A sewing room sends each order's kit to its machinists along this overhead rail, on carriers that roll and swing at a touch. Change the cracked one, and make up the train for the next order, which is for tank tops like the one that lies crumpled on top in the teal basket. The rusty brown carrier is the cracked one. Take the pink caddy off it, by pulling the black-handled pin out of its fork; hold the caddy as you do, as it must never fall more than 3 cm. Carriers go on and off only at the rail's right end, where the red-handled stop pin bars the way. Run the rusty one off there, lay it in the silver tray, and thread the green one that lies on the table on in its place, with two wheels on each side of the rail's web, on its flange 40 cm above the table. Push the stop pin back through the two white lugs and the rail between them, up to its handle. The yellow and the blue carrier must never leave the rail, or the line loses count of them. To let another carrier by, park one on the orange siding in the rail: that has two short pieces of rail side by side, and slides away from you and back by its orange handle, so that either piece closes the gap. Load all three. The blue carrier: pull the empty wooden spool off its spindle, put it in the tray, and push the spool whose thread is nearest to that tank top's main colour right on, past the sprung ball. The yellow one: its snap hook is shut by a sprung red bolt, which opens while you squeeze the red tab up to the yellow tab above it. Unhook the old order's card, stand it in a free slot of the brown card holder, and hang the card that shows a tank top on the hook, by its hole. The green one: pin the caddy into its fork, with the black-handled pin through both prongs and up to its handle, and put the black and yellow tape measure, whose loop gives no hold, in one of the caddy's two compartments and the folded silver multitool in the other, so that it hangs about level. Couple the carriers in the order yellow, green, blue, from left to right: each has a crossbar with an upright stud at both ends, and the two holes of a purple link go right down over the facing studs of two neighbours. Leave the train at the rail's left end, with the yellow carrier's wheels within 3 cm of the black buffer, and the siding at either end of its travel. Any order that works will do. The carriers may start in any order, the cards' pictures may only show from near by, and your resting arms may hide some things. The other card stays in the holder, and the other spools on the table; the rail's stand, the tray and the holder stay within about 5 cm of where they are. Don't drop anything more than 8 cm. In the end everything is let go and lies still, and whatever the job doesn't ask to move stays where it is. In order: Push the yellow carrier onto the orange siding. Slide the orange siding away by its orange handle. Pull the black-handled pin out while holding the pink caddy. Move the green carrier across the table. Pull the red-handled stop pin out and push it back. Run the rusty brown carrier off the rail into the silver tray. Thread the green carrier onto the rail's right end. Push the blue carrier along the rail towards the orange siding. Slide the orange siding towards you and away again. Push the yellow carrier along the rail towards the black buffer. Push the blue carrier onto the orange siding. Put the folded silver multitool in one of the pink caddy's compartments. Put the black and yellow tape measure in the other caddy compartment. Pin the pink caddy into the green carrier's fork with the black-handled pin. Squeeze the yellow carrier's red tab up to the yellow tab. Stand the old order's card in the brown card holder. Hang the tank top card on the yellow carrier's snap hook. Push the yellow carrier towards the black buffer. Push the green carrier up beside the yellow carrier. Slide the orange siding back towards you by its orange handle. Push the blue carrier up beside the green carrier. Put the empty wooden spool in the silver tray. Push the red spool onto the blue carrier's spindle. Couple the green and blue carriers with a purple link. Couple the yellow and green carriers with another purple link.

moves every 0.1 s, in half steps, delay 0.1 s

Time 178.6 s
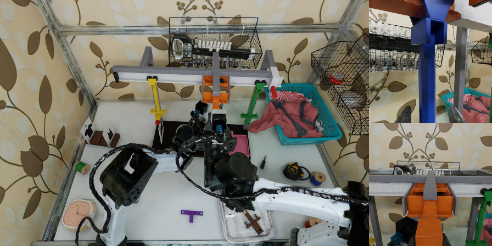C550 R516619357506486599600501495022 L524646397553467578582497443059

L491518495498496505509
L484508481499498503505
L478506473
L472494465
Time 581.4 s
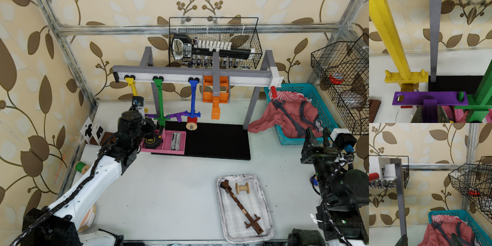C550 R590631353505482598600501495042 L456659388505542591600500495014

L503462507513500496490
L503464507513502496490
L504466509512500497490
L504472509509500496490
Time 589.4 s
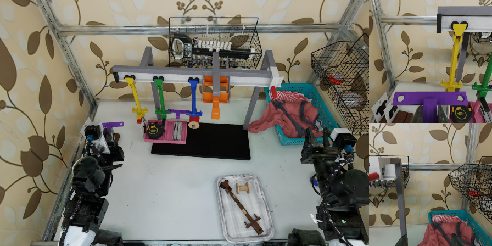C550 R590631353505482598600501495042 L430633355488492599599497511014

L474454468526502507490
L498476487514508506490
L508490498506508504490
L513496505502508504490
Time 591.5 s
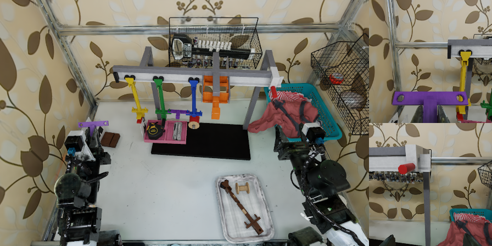C550 R567637362488488599599503512068 L427627351490480597599499510014

R389526552504508509500
R396522551508508512500
R394512552511506514500
R396494551518504518500
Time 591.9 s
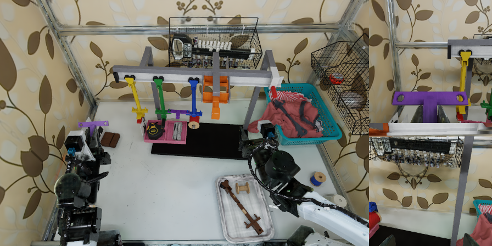C550 R544653372485498599599500515068 L427627351490480597599499510014

R393476550522502523500
R393474545522502523500
R393480541520500519500
R392480535518502514500
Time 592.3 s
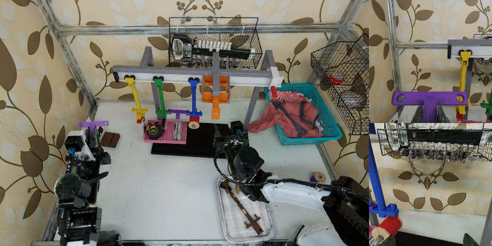C550 R526656379483493598598504517068 L427627351490480597599499510014

R392484530514502511500
R393480523512504507500
R396482519509506505500
R401480515506508499500
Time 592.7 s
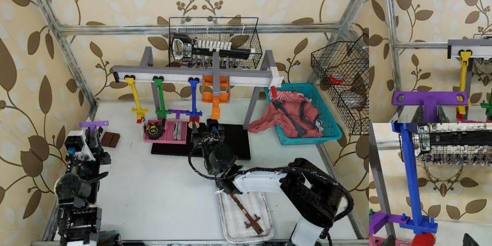C550 R505655385482485597598508519068 L427627351490480597599499510014

R406480512503508496500
R410474508501510493500
R411476505497510488500
R413476500495512485500
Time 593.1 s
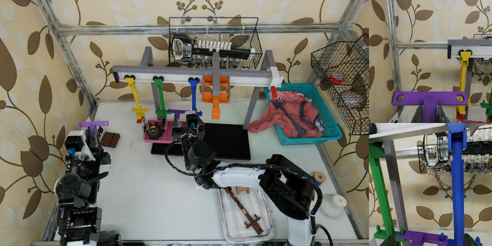C550 R489648386485481597598510517068 L427627351490480597599499510014

R411476496493512481500
R421482498490512478500
R429488501489514477500
R453502514489512477500
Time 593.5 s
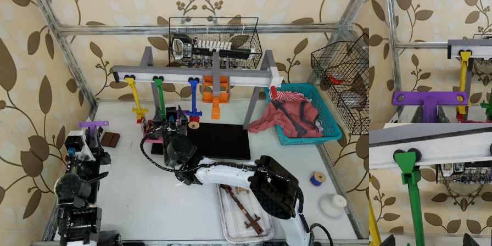C550 R476639385488482598599509513068 L427627351490480597599499510014

R470514526491512478500
R484528535490506480500
R483530537493502486500
R487526542495500489500
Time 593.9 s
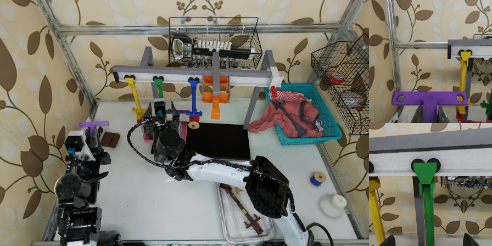C550 R473638387491485598599504510068 L427627351490480597599499510014

R487520542497500493500
R484520541497498493500
R483518537497496495500
R483518537497496495500
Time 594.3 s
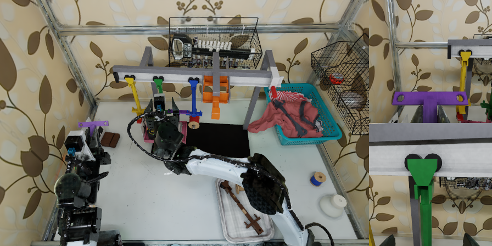C550 R473638393492485599600502509068 L427627351490480597599499510014

R484518537497496495500
R484520537497496495500
R484520535497496495500
R484520535496496497500
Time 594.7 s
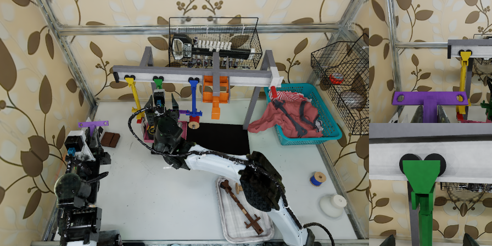C550 R473638397492485599600502509068 L427627351490480597599499510014

R484520535
R486520531
R486520527497498495500
R486520518497498495460
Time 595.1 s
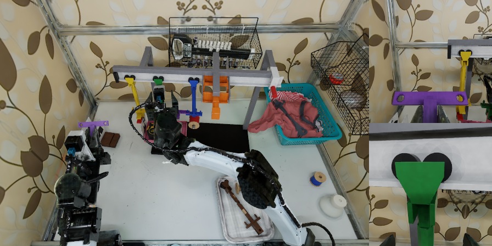C550 R472638401492485599600502509068 L427627351490480597599499510014

R486520511497498495460
R489520510497498495470
R493518508498498496491
R499518507498498496495
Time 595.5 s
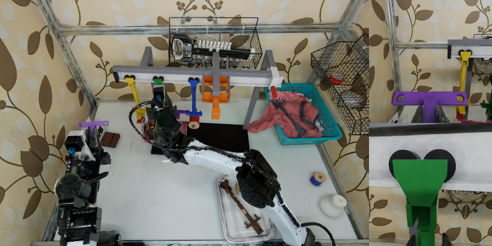C550 R472639402492485599600502509021 L427627351490480597599499510014

R505518506
R512518505
R520510504
R527492500
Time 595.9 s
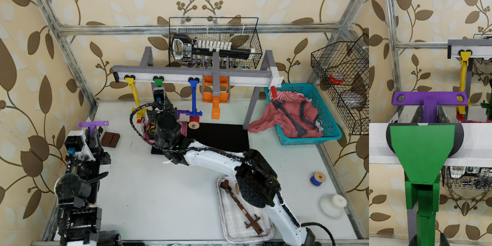C550 R472644402491488599600498509020 L427627351490480597599499510014

R532474498
R534460497504498509500
R535458499504500509500
R530460499506500508500
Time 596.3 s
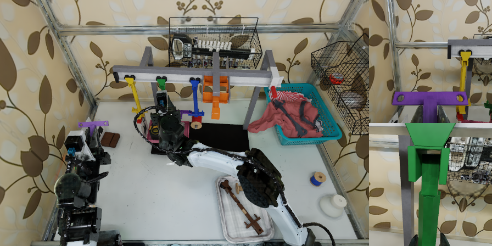C550 R475646402490489599599497510020 L427627351490480597599499510014

R526462498506500508500
R519464498506500508500
R514466497503498507500
R512466497503498507540
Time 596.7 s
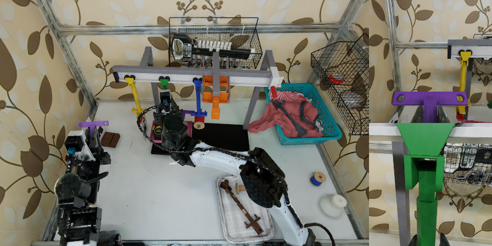C550 R477645402490488599600498510020 L427627351490480597599499510014

R512468497503498507540
R507470492503498507530
R502476490503498505510
R501486484502500504505
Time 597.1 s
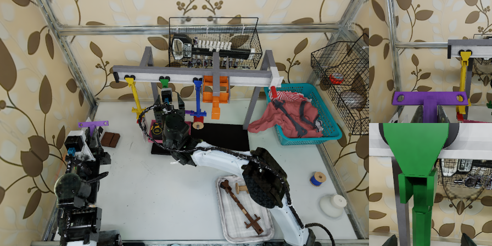C550 R478642402490487599600500510068 L427627351490480597599499510014

R502496481500502500500
R506500475
R504496467
R503492461
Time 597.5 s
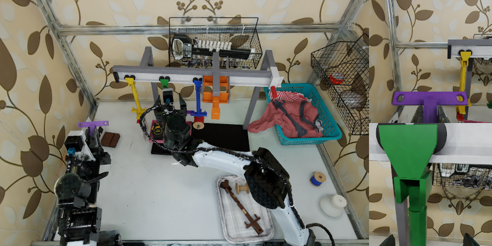C550 R479643400490487599600499510068 L427627351490480597599499510014

R502488459
R506488448
R507492437
R507492428
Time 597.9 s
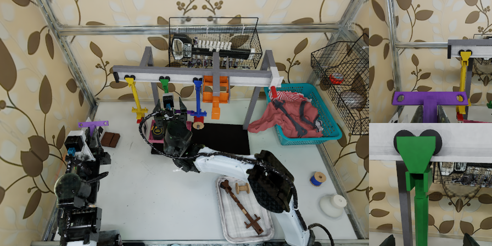C550 R480642393490487599599500510068 L427627351490480597599499510014

R505490424503500501500
R506490448
R507492472
R505494493
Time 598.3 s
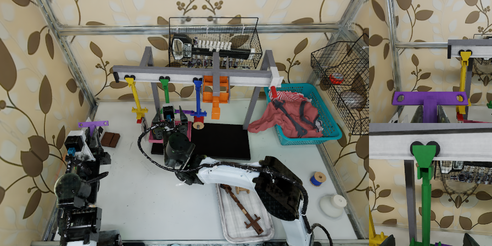C550 R480641384488486598599502512068 L427627351490480597599499510014

R504500498
hold
hold
R497504499
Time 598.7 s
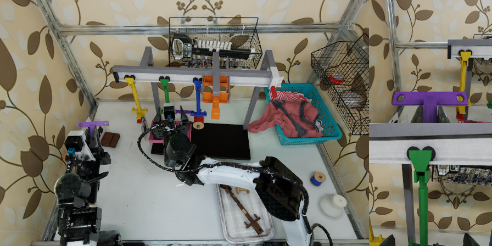C550 R481641384490486599600501510068 L427627351490480597599499510014

R497504499
R496502497
R496502497
R496502497
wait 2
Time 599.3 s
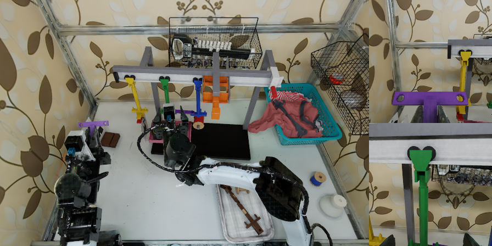C550 R480641383490486598600501510068 L427627351490480597599499510014

hold
R514510502499502503500 L511508508497502499490
R529518506500506504500 L521514516493504499490
R563530505503510512500 L544532536481506498490
R594530506507516519500 L558544552473506500490
R630528501510520526500 L573558569462506500490
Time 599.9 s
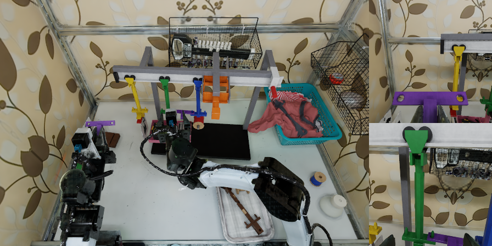C550 R486649382491487599600499508068 L435632356497489599600498503014

R656522500516526532500 L576562579457502503490
R667502492516526532500 L577562580456502501490
R670484484518524531500 L578560578458502500490
R661448475516520523500 L565550566463500498490
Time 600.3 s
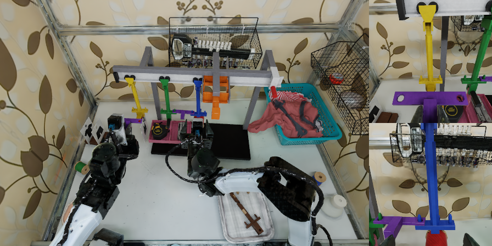C550 R510657381505485599600506495068 L450646371504517599600502496014

R653424472516518519500 L562540559468502498490
R634400470511514508500 L548518548478500495490
R617392470505510497500 L539508543482500495490
R595396472499504485500 L521498539491498495490
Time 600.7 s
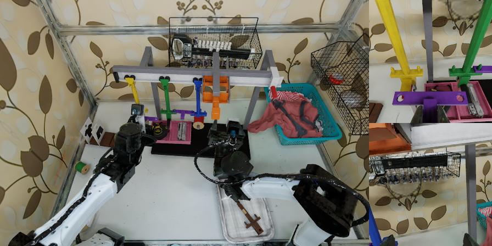C550 R535641375517478596598517487068 L460654381506533594600501493014

R578406473493498472500 L510488539498498496490
R564428476487494464500 L505484533
R555442476483490460500 L506482530
R558460474481490460500 L503478525505500497490
